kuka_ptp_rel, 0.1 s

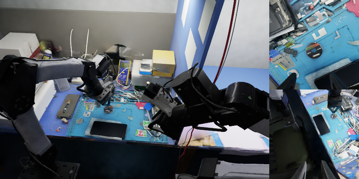R joints 68 45 62 -63 0 0, 81 -84 267, 25 65 -72, 93 -38 -1, 28. L joints -25 93 65 -47 2 5, 308 147 89, 22 -13 -97, -50 -87 0, 62. Camera -245 -62 709, 72 8 -69, 11 -99 0

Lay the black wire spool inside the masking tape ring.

L: PTP_REL {A1 -0.30, A2 2.23, A3 -0.46, A4 2.69, A5 -0.07, A6 -0.30}
L: GRIP(62.3)
